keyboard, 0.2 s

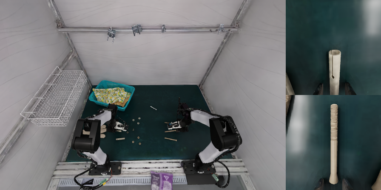R 271 868 379, -25 97 -4, -12 0 99, 25. L -214 868 378, -1 100 0, -13 0 -99, 29. Camera 882, 0 76 65, 100 -1 0

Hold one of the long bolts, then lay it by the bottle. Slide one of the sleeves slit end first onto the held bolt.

R> x1 L> a1 x1
